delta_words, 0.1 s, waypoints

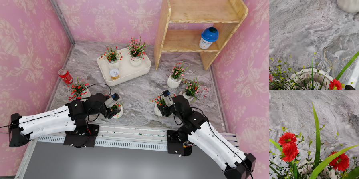R 181 798 353, -42 64 65, 83 -1 56, 66. L -98 795 328, 66 66 37, 49 0 -87, 68. Camera 902, 1 87 49, 100 -1 0

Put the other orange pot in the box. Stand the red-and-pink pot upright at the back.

R right 0 tipnear 1 close 42 L up 2 tipright 1 close 42
